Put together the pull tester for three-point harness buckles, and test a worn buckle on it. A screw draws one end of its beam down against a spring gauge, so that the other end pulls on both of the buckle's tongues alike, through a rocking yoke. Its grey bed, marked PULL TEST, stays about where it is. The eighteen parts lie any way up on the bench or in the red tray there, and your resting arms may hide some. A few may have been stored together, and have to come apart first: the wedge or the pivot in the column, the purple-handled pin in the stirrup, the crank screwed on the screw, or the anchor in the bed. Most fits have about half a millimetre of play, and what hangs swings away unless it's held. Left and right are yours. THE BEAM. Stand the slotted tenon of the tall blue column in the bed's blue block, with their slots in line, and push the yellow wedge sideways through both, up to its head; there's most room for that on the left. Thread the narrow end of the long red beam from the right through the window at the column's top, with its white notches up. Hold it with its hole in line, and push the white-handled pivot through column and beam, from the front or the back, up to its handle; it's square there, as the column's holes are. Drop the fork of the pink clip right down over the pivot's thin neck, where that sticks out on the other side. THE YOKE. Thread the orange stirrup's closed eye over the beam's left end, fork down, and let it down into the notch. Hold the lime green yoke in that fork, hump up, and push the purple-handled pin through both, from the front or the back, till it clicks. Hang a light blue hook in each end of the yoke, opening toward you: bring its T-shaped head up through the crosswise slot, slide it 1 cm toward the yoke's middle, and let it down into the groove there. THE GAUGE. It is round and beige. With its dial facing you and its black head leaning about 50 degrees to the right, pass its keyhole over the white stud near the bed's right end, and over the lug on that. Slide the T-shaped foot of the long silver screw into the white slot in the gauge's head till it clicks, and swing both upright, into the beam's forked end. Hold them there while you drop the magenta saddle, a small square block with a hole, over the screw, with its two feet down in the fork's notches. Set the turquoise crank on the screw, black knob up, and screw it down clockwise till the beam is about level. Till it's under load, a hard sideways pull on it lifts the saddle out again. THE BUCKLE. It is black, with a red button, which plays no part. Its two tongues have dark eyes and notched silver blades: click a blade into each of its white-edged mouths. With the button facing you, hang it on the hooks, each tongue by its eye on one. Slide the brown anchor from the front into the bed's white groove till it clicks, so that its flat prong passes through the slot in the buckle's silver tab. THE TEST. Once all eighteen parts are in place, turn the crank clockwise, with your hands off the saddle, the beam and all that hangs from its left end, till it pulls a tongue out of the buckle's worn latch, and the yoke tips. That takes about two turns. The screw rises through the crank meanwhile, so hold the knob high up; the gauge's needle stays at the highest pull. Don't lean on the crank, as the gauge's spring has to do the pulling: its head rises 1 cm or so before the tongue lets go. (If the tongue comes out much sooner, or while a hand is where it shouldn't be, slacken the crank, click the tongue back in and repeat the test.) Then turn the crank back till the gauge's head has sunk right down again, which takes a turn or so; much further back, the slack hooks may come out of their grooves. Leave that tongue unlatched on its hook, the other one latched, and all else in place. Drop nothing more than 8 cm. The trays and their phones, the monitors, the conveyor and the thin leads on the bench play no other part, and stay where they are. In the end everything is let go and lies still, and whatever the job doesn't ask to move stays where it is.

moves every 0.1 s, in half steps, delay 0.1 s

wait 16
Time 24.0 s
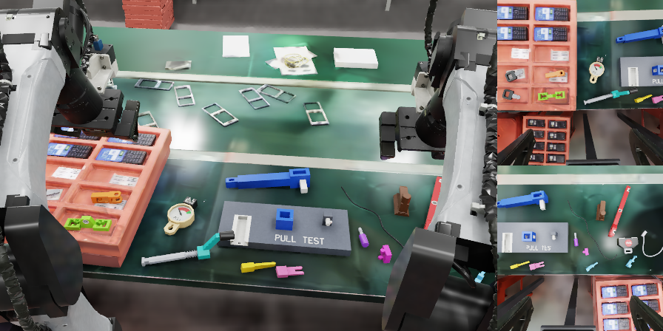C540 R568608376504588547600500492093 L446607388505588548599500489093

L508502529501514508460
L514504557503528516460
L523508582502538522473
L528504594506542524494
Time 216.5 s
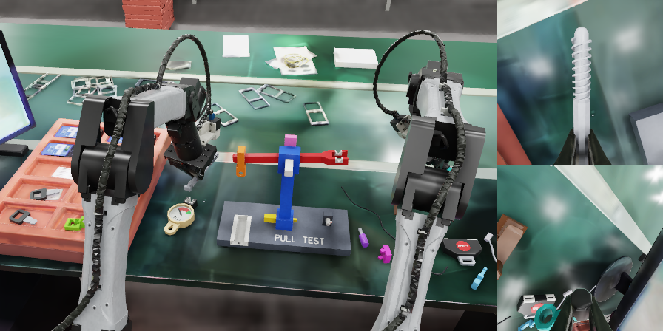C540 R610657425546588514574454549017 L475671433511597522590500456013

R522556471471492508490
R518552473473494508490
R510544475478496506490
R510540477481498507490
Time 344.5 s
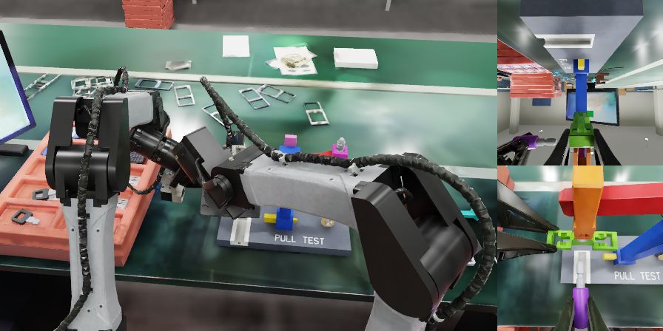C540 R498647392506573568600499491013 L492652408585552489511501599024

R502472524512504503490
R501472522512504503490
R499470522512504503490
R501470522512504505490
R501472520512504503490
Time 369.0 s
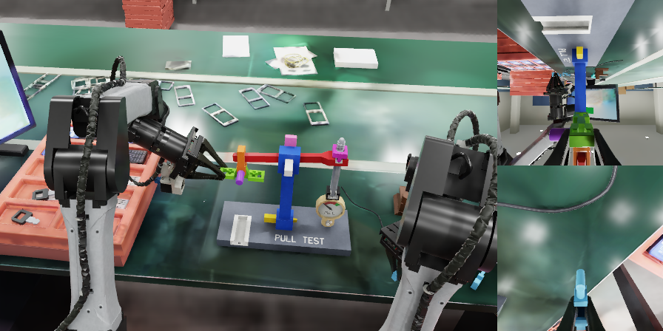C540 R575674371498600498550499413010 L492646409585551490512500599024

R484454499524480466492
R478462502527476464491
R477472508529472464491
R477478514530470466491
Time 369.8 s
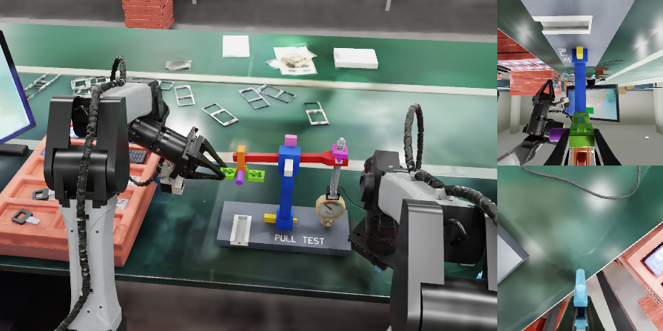C540 R563668370521595522575499433010 L492646409585551490512500599024

R465488536532462470491
R463486540534460470491
R459486543534460472491
R457486545534460472491
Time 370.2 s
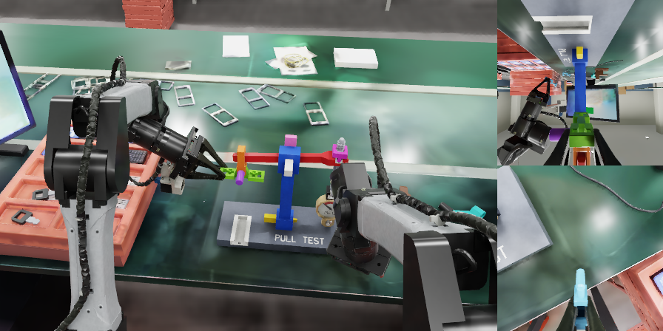C540 R555669371526589537587494452010 L492646409585551490512500599024

R453484547536460474491
R451482547538462475491
R445478546542462477491
R441474548544462479491
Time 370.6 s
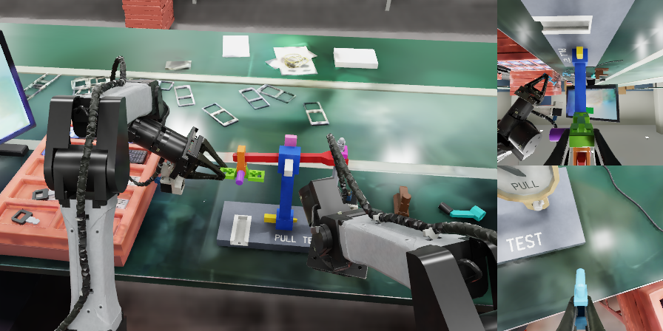C540 R545671375526580554596487475010 L492646409585551490512500599024

R434468550545464481491
R430464551547464483491
R424460551549466485491
R421458547551468487491
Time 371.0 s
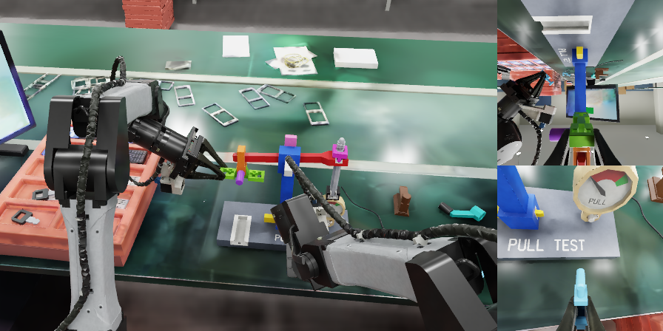C540 R535670378520570569598481491010 L492646409585551490512500599024

R417450546553472492491
R415442546556474496491
R437444542548484501491
R435444538548486507491
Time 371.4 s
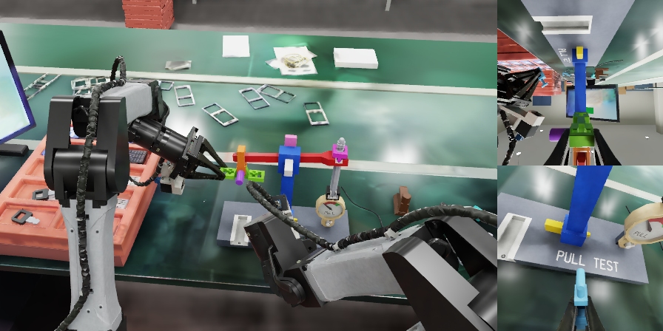C540 R522668382510556582597475505010 L492646409585551490512500599024

R429440535549486511491
R438448528541488511491
R438442534543492517491
R439434542549496523491
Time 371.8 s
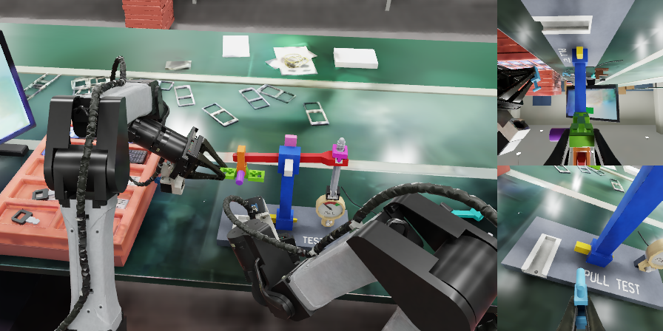C540 R512665385503544590596475509010 L492646409585551490512500599024

R438434552552500530491
R442424562554504536491
R459422575553510540491
R472426580549512541491
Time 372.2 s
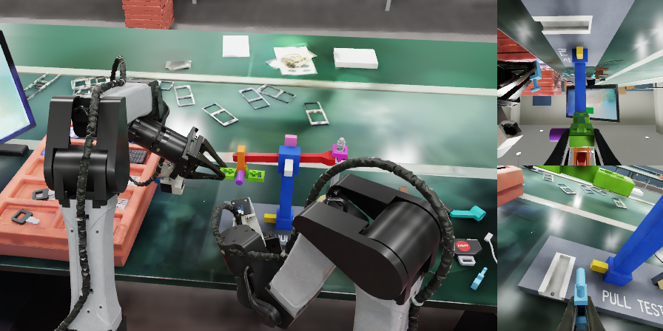C540 R503665393499528596598482506010 L492646409585551490512500599024

R497444574542514537491
R515454569536516531491
R520456558532516526491
R519458549530512524491
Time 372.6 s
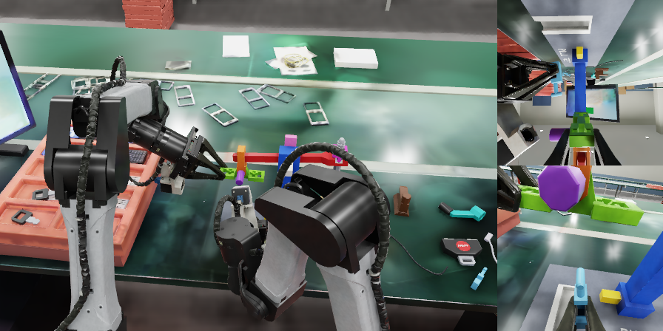C540 R504665402504519598599490498010 L492646409585551490512500599024

R519458541529510522491
R522462536527510520491
R520468531521508515491
R516472525519508513491
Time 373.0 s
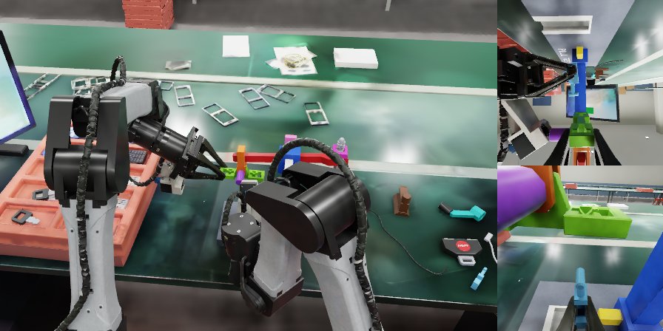C540 R507665407508513599600496492010 L492646409585551490512500599024

R515474521515506511491
R513474515511504509491
R511470509510504505491
R508460507512502507491
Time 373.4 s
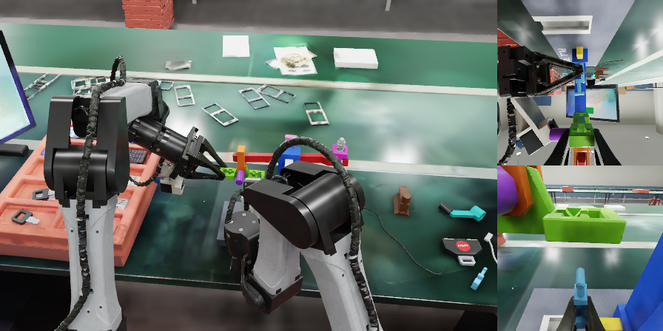C540 R508665408510512599599497490010 L492646409585551490512500599024

R506450506513502509491
R506448506513502509491
R506450506513502509491
R506458506512502507491
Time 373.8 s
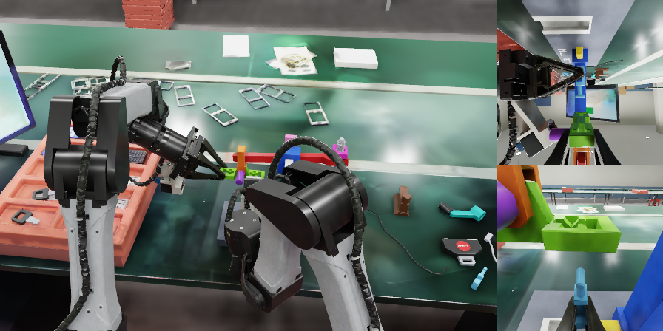C540 R508663408510511599599498490010 L492646409585551490512500599024

R506464506510502507491
R508464507512502507491
R508468507510502507491
R506476504508500505491
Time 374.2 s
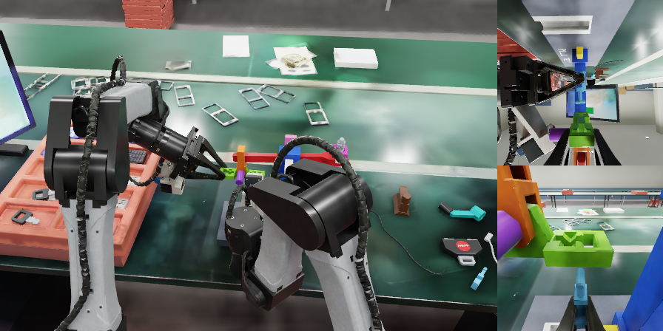C540 R508661409511509599599499489010 L492646409585551490512500599024

R502484502506500504491
R498490500
R498496500
hold
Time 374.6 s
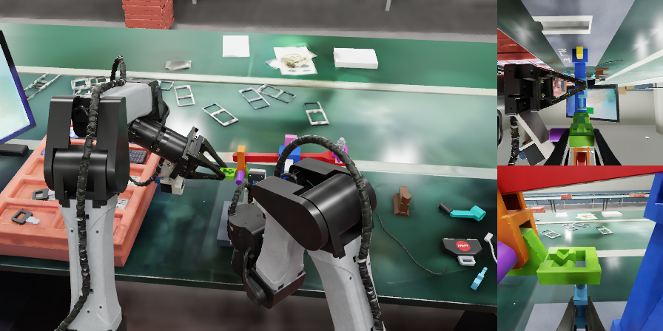C540 R509659409511507599599501489010 L492646409585551490512500599024

hold
hold
hold
hold
R498504500
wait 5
R500502498
R498502498498500498491
R498498498
R498494498
R498494498
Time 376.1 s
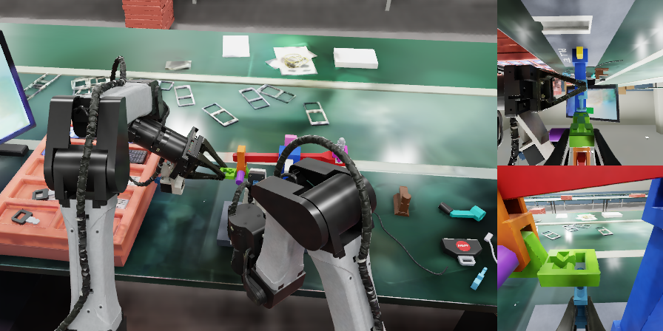C540 R509658409511507599599501489010 L492646409585551490512500599024

R500494498
R500496498
hold
hold
R500496498
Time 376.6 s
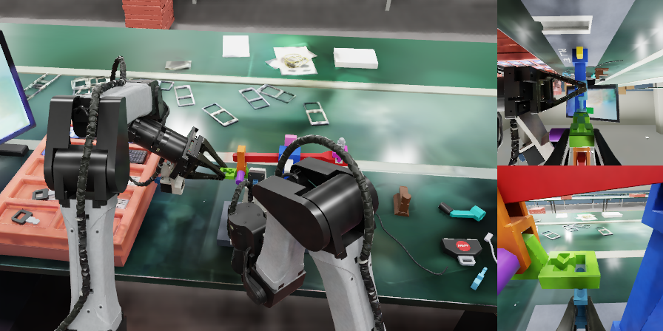C540 R509658409511507599599501489010 L492646409585551490512500599024

R500496498
R500496498
hold
R500500498
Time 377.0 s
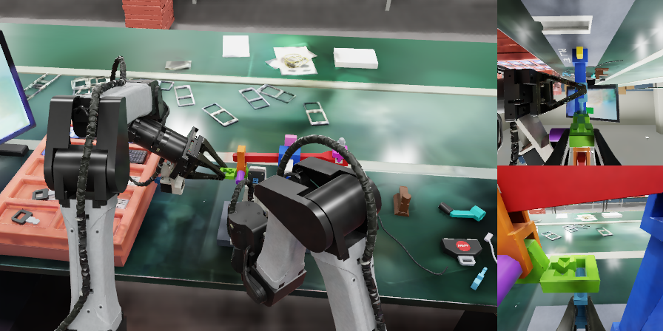C540 R509657409511507599599501489010 L492646409585551490512500599024

R500498498
hold
R500496498
hold
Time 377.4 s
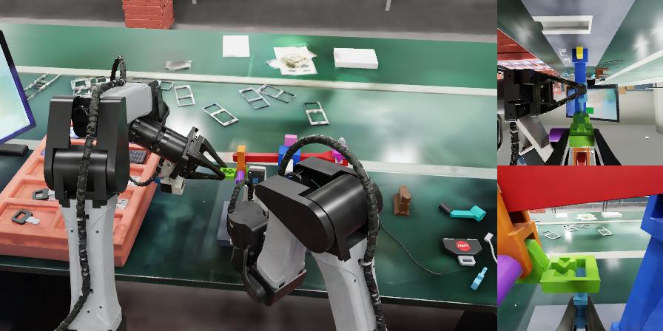C540 R509657409511507599599501489010 L492646409585551490512500599024

R500494500
R500492500
R500490500
R500488500
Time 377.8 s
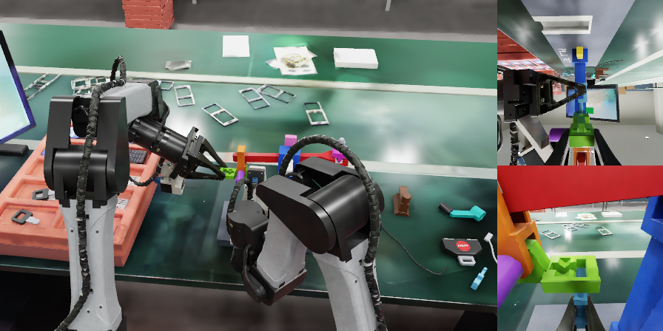C540 R509657409511508599599500489010 L492646409585551490512500599024

R500486500
R500484500
R500482500
R500480500
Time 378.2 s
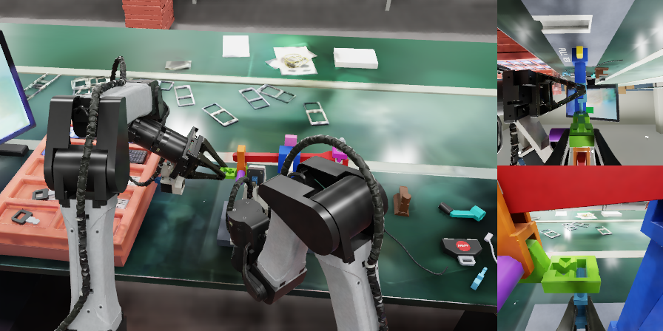C540 R509657409511509599599499489010 L492646409586551490512500599024

R500480502
R500480502
R500484502
R498486502
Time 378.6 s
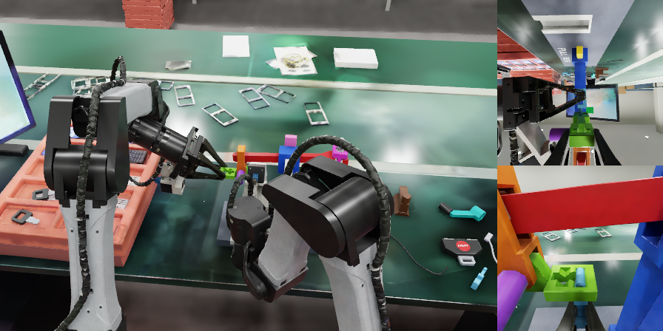C540 R509654409511508599599500489010 L492646409585551490512500599024

R498488502
R500492502
R498496502
hold
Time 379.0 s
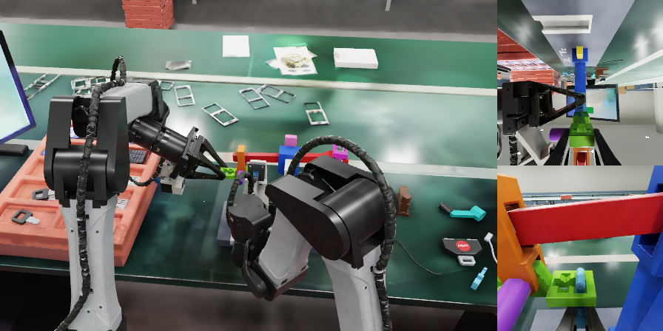C540 R509653409511508599599500489010 L492646409585551490512500599024

hold
hold
hold
hold
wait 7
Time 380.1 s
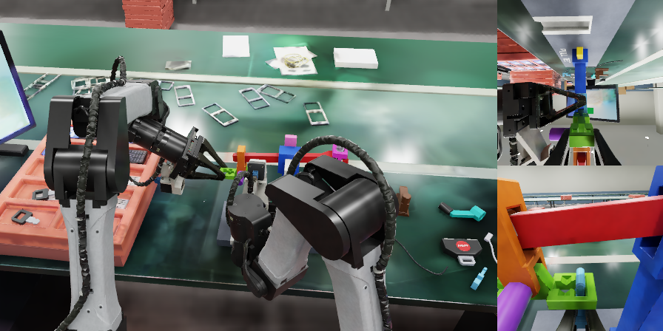C540 R509653409511507599599501489010 L492647409585551490512500599024

hold
R498500500
R494502500
R492502501
R490502501
R490502501
R490502501
R488502501
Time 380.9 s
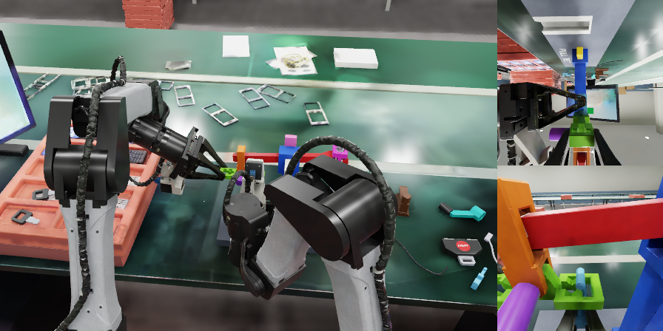C540 R508653409511508599599500489010 L492647409585551490512500599024

R488502501
R488502501
R490502501
R492504501504498504491
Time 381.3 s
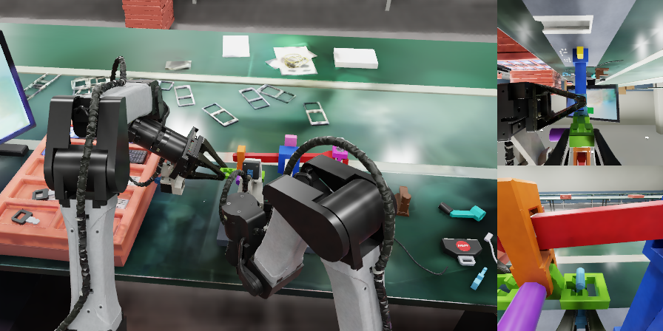C540 R507653409512508599599500488010 L492646408585551490512501599024

R492504503504496504491
R492510501
R494514502502496502491
R494512502
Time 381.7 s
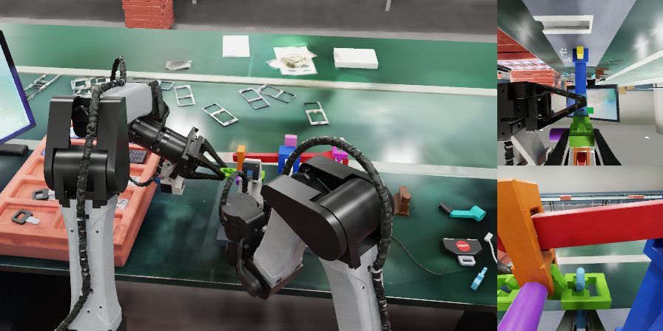C540 R507653409512507599599501488010 L492646408585551490512501599024

R496510500
R496508500
R496510500
R496510500
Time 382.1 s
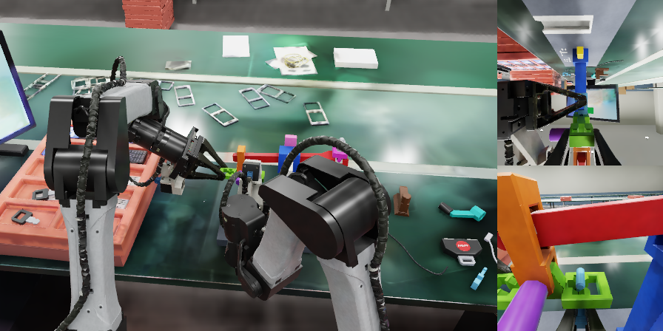C540 R507653409512506599599501488010 L492646408585551490512501599024

R496510500
R496510500
R498506500
hold
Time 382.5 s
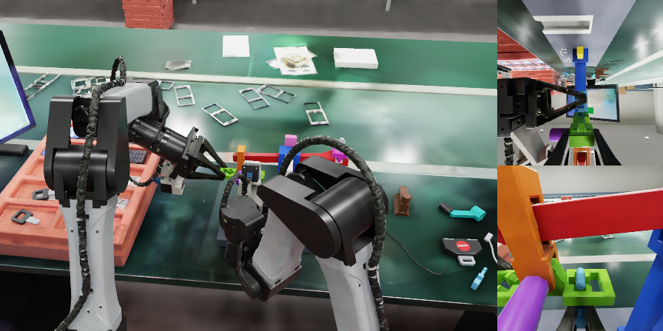C540 R506654409511507599599501489010 L492646409585551490512501599024

hold
hold
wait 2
R502502500500502500514
R502502500500502500514
